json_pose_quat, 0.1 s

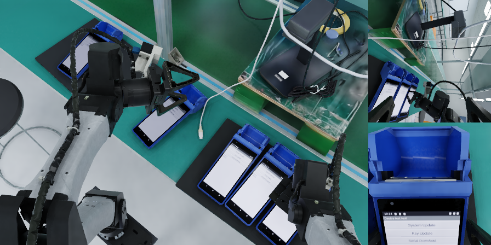R 317 -98 37, 42 -3 -91, -8 -100 0, 93. L 301 241 246, 78 -59 -22, 8 -26 96, 93. Camera -9 7 811, 37 29 -88, 62 -79 0
{"right": {"position": [0.317, -0.098, 0.037], "rotation": [0.008, 0.976, -0.041, 0.214], "gripper": 0.093}, "left": {"position": [0.301, 0.241, 0.246], "rotation": [0.535, 0.725, 0.291, 0.321], "gripper": 0.093}}

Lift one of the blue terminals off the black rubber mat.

{"right": {"position": [0.307, -0.100, 0.033], "rotation": [0.013, 0.981, -0.038, 0.188], "gripper": 0.065}, "left": {"position": [0.301, 0.232, 0.263], "rotation": [0.616, 0.667, 0.266, 0.323]}}
